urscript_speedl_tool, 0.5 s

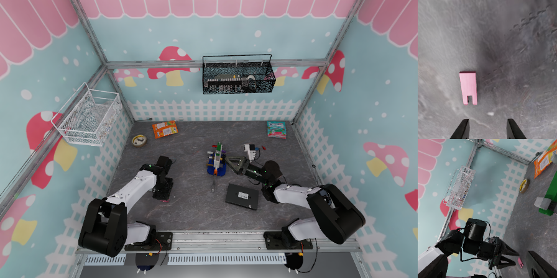R 87 659 408, -90 -8 44, 10 93 36, 78. L -203 833 320, 6 100 4, 17 -5 98, 36. Camera 876, 0 78 63, 100 0 0

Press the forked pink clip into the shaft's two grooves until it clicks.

speedl(in_tool([0.000, 0.000, 0.000, 0.00, 0.00, 0.00]), a=5) # right
rq_move(39) # right
speedl(in_tool([-0.001, 0.000, -0.001, 0.00, 0.01, 0.00]), a=5) # left
rq_move(154) # left
